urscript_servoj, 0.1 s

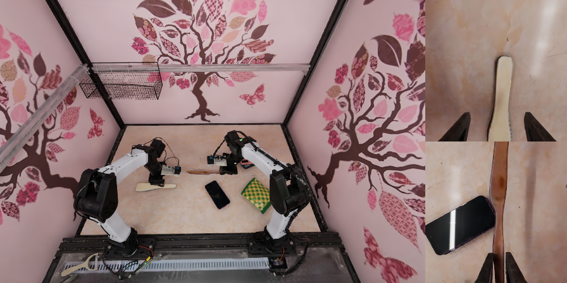R joints 23 101 79 -58 -23 -66, 304 -103 115, -1 42 -91, 100 2 0, 12. L joints -16 99 69 -58 6 72, 294 204 64, 0 -9 -100, -100 -3 0, 59. Camera -130 -45 877, 64 -2 -77, -2 -100 0
servoj([0.4045, 1.7688, 1.3846, -1.0161, -0.4059, -1.1504]) # right
rq_move(221) # right
servoj([-0.2711, 1.7212, 1.2027, -1.0196, 0.0963, 1.2585]) # left
rq_move(92) # left

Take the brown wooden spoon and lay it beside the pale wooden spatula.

rq_move(255) # right
servoj([-0.3007, 1.7160, 1.2555, -0.9432, 0.4721, 1.1922]) # left
rq_move(90) # left
